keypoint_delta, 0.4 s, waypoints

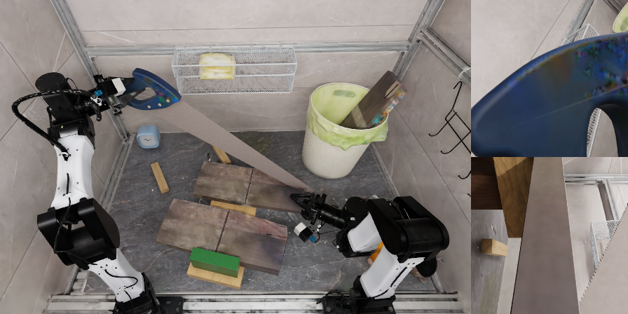R 176 727 428, -87 0 48, 0 -100 1, 19. L -267 391 580, 84 -4 55, 38 76 -53, 27. Camera 876, -1 77 64, 100 2 0

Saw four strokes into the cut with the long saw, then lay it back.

R500500500500481500500519500 L607573479483475526502514495
